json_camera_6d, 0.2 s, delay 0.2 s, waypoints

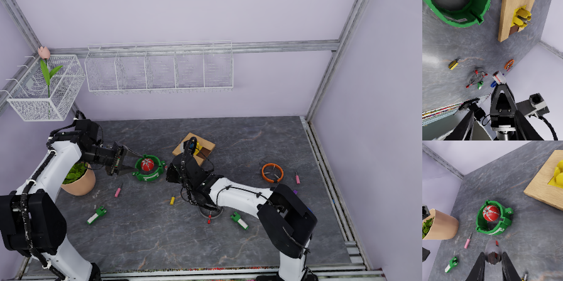R -144 98 870, -56 -18 81, 78 21 59, 20. L -256 78 830, 77 25 59, 36 -93 -8, 47. Camera 888, -1 -63 -78
{"right": {"position": [-0.144, 0.098, 0.870], "rotation": [0.278, -0.960, -0.024, 0.778, 0.210, 0.592], "gripper": 0.020}, "left": {"position": [-0.256, 0.078, 0.830], "rotation": [-0.530, -0.277, 0.801, 0.361, -0.929, -0.082], "gripper": 0.047}}

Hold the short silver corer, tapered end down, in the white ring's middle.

{"right": {"position": [-0.120, 0.053, 0.849], "rotation": [0.446, -0.894, -0.040, 0.648, 0.291, 0.704], "gripper": 0.000}, "left": {"position": [-0.194, 0.040, 0.848], "rotation": [-0.331, 0.278, 0.902, 0.083, -0.943, 0.321], "gripper": 0.047}}
